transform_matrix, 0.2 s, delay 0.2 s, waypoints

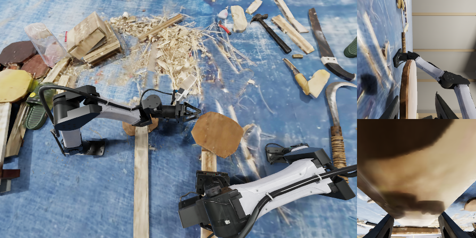R -94 -99 141, 36 -2 -93, 3 100 -1, 58. L 142 -54 149, -3 -100 0, 0 0 100, 46. Camera -82 -3 712, 33 5 -94, 4 -100 -3
right matrix: -0.933 0.031 0.358 -0.094 0.025 0.999 -0.023 -0.099 -0.359 -0.012 -0.933 0.141; gripper: 0.058
left matrix: 1.000 0.004 -0.030 0.142 -0.030 0.000 -1.000 -0.054 -0.004 1.000 0.000 0.149; gripper: 0.046

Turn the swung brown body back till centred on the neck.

right matrix: -0.922 -0.017 0.386 -0.091 -0.016 1.000 0.005 -0.095 -0.386 -0.002 -0.923 0.143; gripper: 0.017
left matrix: 1.000 0.006 -0.026 0.144 -0.026 -0.007 -1.000 -0.054 -0.007 1.000 -0.007 0.148; gripper: 0.045
